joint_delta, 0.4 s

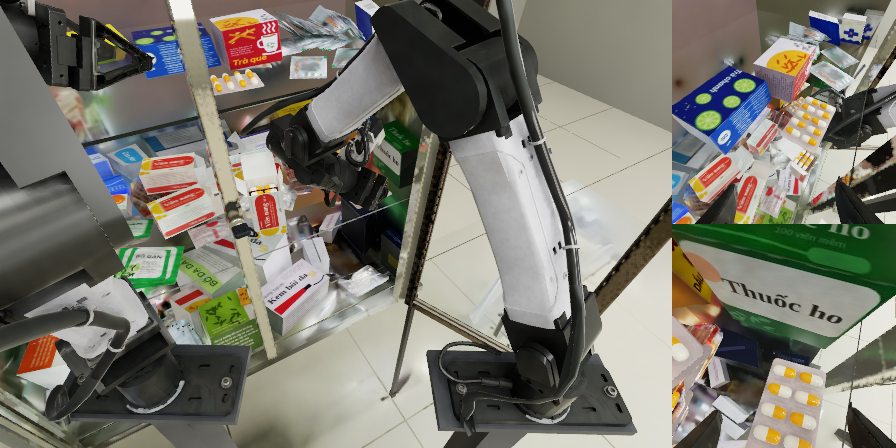R joints 43 127 80 -37 51 80, 391 -40 31, 59 -51 -63, -65 -76 1, 82. L joints 45 62 73 -80 63 65, 233 251 329, 74 -51 -43, -56 -83 3, 65. Camera -186 2 482, 72 2 -70, 2 -100 0

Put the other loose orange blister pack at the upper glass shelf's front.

R490515507496454504501 L500500500500500500501
